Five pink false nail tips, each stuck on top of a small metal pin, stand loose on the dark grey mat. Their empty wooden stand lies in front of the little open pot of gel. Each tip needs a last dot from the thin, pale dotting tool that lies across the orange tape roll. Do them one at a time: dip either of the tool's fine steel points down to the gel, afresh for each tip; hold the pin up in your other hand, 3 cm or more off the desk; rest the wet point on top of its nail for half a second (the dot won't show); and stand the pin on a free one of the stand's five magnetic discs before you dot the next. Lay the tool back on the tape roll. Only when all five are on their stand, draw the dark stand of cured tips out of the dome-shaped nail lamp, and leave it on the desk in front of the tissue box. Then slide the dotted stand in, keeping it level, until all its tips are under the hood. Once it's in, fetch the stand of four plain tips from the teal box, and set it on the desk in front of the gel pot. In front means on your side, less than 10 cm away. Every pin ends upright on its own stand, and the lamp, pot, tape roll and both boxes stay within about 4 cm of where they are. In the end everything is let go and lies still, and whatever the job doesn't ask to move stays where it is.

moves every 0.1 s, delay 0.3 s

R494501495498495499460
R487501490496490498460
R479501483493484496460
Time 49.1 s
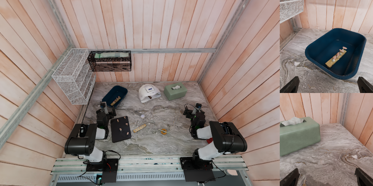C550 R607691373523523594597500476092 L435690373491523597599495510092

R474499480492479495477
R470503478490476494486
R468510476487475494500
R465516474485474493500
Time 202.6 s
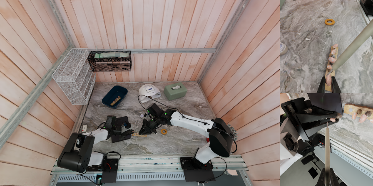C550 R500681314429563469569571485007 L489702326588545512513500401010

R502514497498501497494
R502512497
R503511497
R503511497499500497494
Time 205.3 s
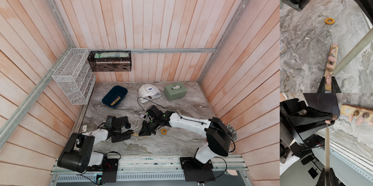C550 R499685314429563468570570484007 L489703326588546512513500401010

R501499500
R502497500
R505491500 L501500501
R508484500 L501501501
R522481501502500498494 L500505501
R536479501504500498494 L500509501
R537479502505499499494 L500511501
R535485504513497499494 L499516499
R531493504520494498494 L498519499
R531502506525493495494 L499520499
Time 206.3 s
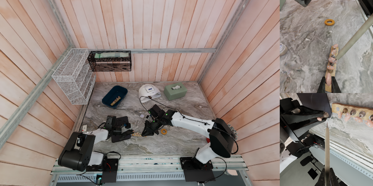C550 R508684314433567469574565482007 L490703326589544511512501401010

R530504509528493495494 L500520499
R527505512530493495494 L502516501
R526505514531493495494 L502514501
R525504517531493495494 L502512501
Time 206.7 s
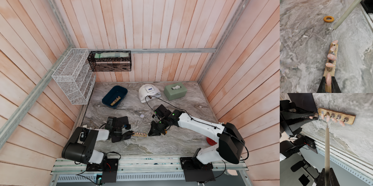C550 R517686314439575476579562493007 L490707326589544511512500401010

R523503520532493495494 L501511501499497502491
R521503521533493496494 L500510501499497502491
R520502521533493496494 L499509500498497502491
R519501521533493496494 L498509500498497503491
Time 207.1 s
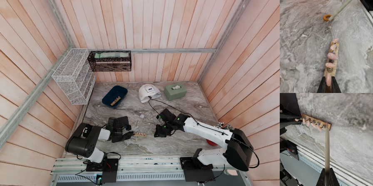C550 R527693315449586491585552511007 L491709326590543511511502401010

R517500522533493496494 L497509500497498503491
R516499523534493497494 L497510499497498504491
R516499524534493496494 L497509499497498503491
R515498525534493497494 L497507500498498503491
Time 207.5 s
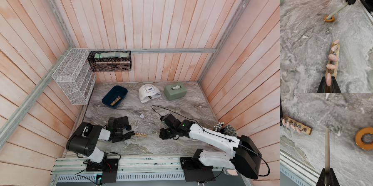C550 R537699317458590509588538527007 L491709326590542512512503401010

R514496526534493496494 L498506499498498503491
R512498525532494497494 L499504500
R508497524530494498494 L499502499
R503495523526495500494
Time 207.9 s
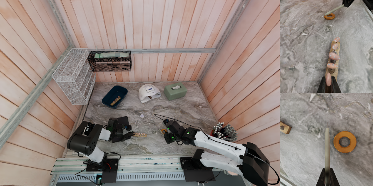C550 R548707319467589532589517542007 L490711326589544512513501401010

R496492521520496503494
R490490520516497505494
R489492516512498506494
R490493514510499505494
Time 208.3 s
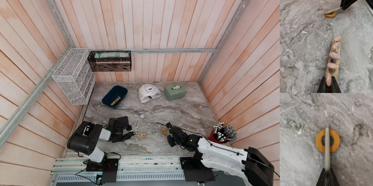C550 R554713322472584546587502549007 L490712326589545513514501401010

R490493512508499505494
R491495510506499505494
R491496508505499505494
R492496506504499504494
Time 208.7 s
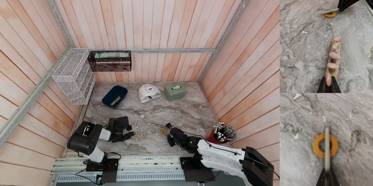C550 R553714324470580552587500550007 L490712326588545513514501401010

R494497504503499503494
R495497503503499503494
R495497502502498502494
R496497502502498502494
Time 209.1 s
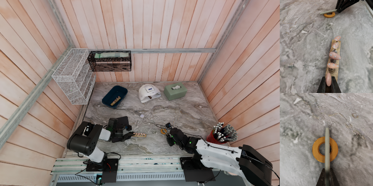C550 R552714325469578554587500549007 L490712326588545512514500401010

R496497501
R496497501
R497497501
R497497500
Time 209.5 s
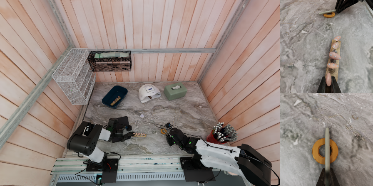C550 R552715326468577555587501549007 L490712326588545512514500401010

R497497500
R497498500
R498499500
R498499500
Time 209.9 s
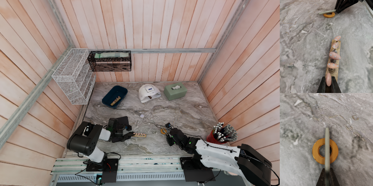C550 R552715326468577555587500550007 L490712326588545512514500401010

R498499500
hold
hold
L499500500
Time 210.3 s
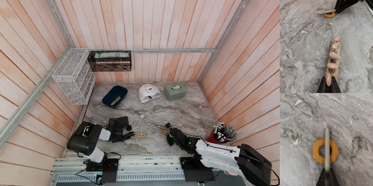C550 R552715326468577555586500550007 L490712326588545512514500401010

L498500499
L498501498
L498501497
L497501496
L496501496
L496501496
L497501497
L498501498
L498501498
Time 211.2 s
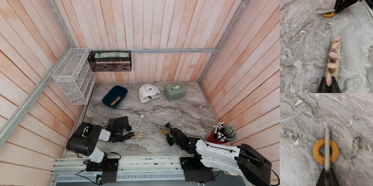C550 R552715326468577555586500551007 L490712325588545512514501401010

L498501498
L498501498
L499501498
hold
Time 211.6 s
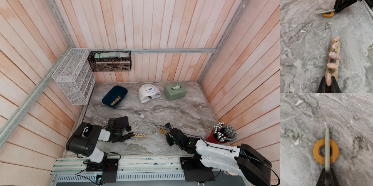C550 R551715326468577555586500551007 L490712325588545512513501401010

hold
hold
hold
L500500500
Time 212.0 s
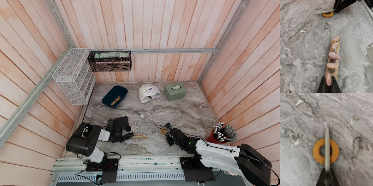C550 R551715326468577555586500551007 L489712325589545512513501401010

L500499500
L500496500
L500493501
L500491501
L500488502
L499486503503501498491
L498485504504501498491
L500487506505501497491
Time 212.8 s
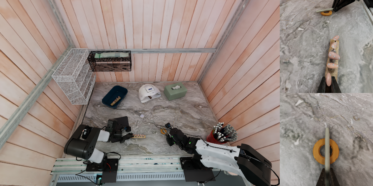C550 R551715326468577555586500551007 L489711323588547511514497401010

L502487507506502497491
L504488508506502497491
L504487509507502496491
L504487510507502496491
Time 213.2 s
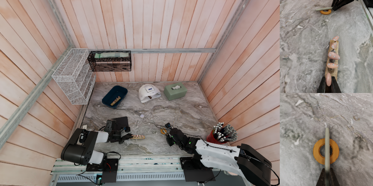C550 R551715326468577555586500551007 L487711321587548511515495401010

L504487510507502496491
L504487510506502496491
L504488509506501496491
L504490507505501497491
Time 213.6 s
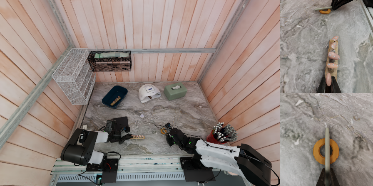C550 R551715326468577555586500551007 L487711321587548511514496401010

L503494504503501498491
L502497502
hold
hold
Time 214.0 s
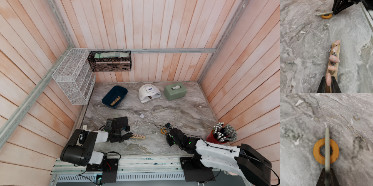C550 R551715326468577555586500551007 L488708323588545512513500401010

L500502499
L500502499
L500502499
L500502499
L500502499
L500502499
L499502499
L499502500
L498503497
L497504495
L495506493
L494507491
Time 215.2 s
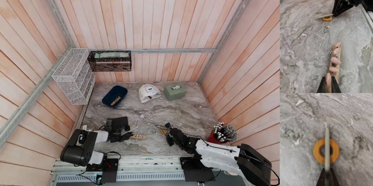C550 R551715326468577555586500551007 L488707324589544512513501401010

L495508491
L496509491
L497508493
L498507495
L498506496
